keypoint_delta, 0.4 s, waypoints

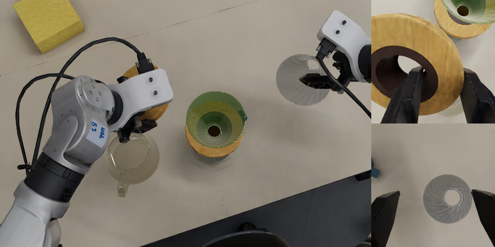R 222 787 325, -54 79 29, 56 7 82, 73. L -54 750 224, 46 87 17, 32 2 -95, 33. Camera 925, 0 96 27, 100 0 0

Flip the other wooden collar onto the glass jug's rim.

R521510500519520504529506508 L502509484428525523450524460
